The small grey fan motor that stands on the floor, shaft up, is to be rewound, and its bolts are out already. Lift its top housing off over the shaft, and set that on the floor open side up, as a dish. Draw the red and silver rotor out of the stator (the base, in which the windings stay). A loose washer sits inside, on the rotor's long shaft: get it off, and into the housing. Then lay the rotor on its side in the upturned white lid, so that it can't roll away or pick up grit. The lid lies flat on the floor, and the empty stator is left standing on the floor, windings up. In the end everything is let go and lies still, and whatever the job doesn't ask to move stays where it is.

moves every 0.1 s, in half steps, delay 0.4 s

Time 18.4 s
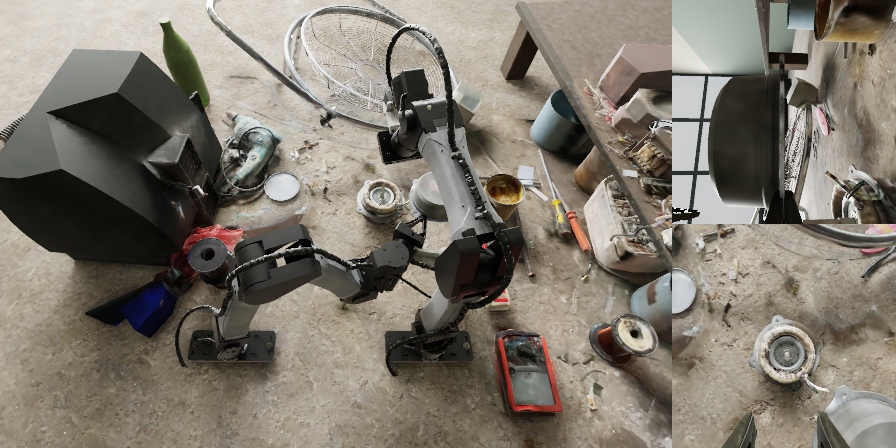C559 R527662393489589545598501521039 L548689365556505583502600493002

L512498491407498377498
L508496496396496368498
L508500496392496364498
L506506496388496364498
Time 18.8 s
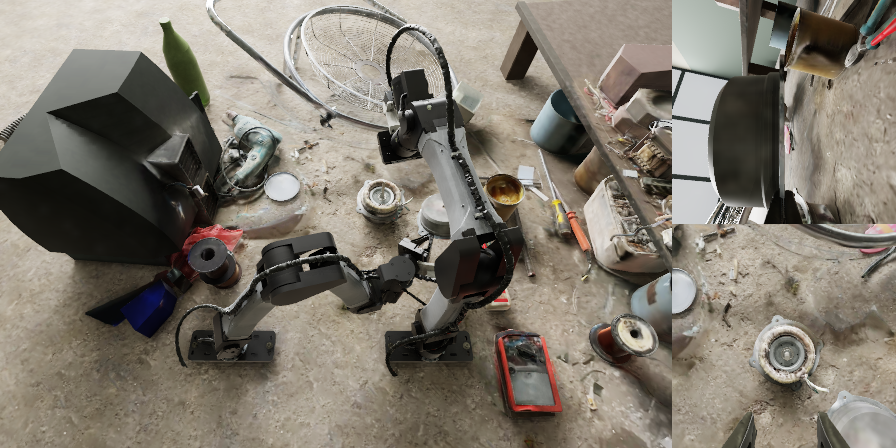C559 R527662393489589545598501521039 L553701361561509579520594474002

L506508496388498364498
L506510496388498364498
L506510496388498364498
L506514496386498366498
